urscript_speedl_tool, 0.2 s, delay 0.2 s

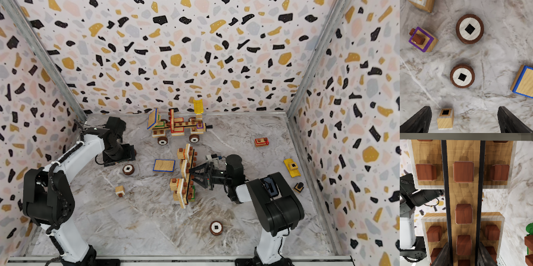R -56 784 432, -97 13 20, 9 97 -20, 31. L -352 797 510, -5 97 23, 97 -1 24, 77. Camera 907, -2 77 63, 100 3 0

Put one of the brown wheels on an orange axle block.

speedl(in_tool([0.001, -0.010, 0.002, 0.01, 0.02, -0.01]), a=5) # right
rq_move(255) # right
speedl(in_tool([-0.013, -0.005, 0.029, 0.00, 0.00, 0.00]), a=5) # left
rq_move(43) # left
